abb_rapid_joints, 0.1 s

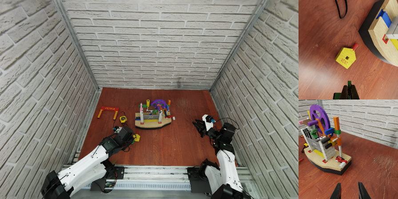R joints -23 45 24 -5 -60 -23, 266 -257 209, 75 63 -22, 64 -77 0, 25. L joints -40 49 32 -40 -8 -80, 188 172 105, 49 -24 -84, 54 -68 51, 4. Camera -107 56 915, 62 -1 -79, 1 -100 2
T_ROB_R: MoveAbsJ [-22.7,44.7,23.9,-4.6,-60.4,-22.7], vmax, fine, tool0;
T_ROB_R: g_MoveTo 25.0;
T_ROB_L: MoveAbsJ [-40.4,49.4,32.3,-40.3,-7.9,-80.4], vmax, fine, tool0;
T_ROB_L: g_MoveTo 4.3;

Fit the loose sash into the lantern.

T_ROB_R: g_MoveTo 25.2;
T_ROB_L: MoveAbsJ [-50.0,47.9,30.4,-19.4,-27.6,-72.3], vmax, fine, tool0;
T_ROB_L: g_MoveTo 0.0;
